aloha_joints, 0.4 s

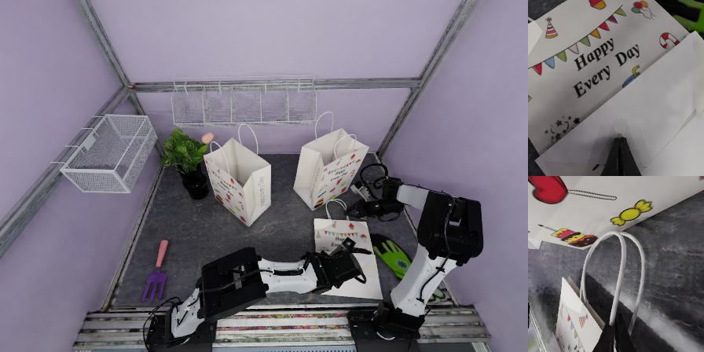R joints -16 116 72 -47 -46 -27, 370 -285 40, 20 70 -69, 24 -72 -65, 3. L joints -76 123 81 -10 -20 -24, 179 -192 34, 46 -47 -76, -71 -70 1, 0. Camera -50 57 793, 64 -1 -77, -2 -100 0
[-1.329, 2.151, 1.409, -0.183, -0.346, -0.425, 0.00, -0.279, 2.020, 1.254, -0.821, -0.807, -0.475, 0.03]

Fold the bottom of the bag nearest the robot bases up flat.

[-1.330, 2.158, 1.408, -0.208, -0.347, -0.425, 0.00, -0.278, 2.013, 1.246, -0.813, -0.810, -0.479, 0.33]
